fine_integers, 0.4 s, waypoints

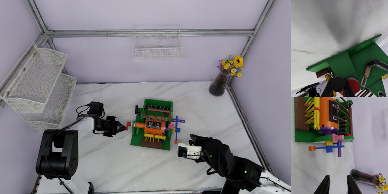R 209 -156 192, 81 32 -49, 55 -13 83, 26. L 338 174 71, 24 -66 -71, 88 -16 44, 16. Camera -116 60 878, 64 -2 -77, -2 -100 0
20889,-15588,19165,16458,17359,12759,2589,33750,17380,7054,19363,13783,-2614,1633

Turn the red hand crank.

20765,-15437,20115,16260,17602,12855,2588,33708,17406,7146,19467,13680,-2678,0
